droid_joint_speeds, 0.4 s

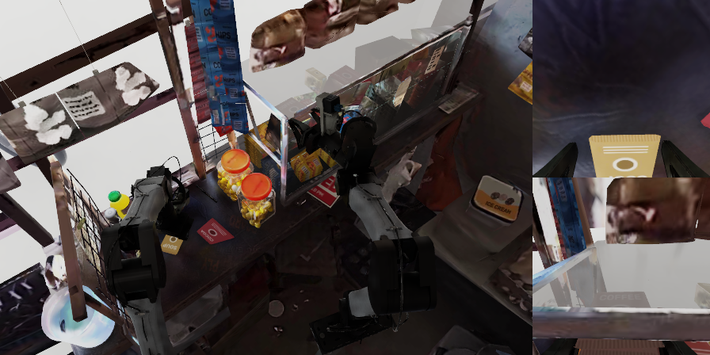R joints -14 80 53 30 -34 5, 442 -246 337, 94 34 5, 34 -94 -6, 67. L joints -11 127 95 -59 -1 25, 408 155 13, -1 2 -100, -58 -81 -1, 77. Camera -112 41 970, 53 -18 -83, -34 -94 -1

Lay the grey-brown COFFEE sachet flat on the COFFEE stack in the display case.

[0.00, 0.00, 0.00, 0.01, 0.00, 0.00, 0.12, -0.01, 0.02, 0.03, -0.02, -0.01, -0.01, 0.48]
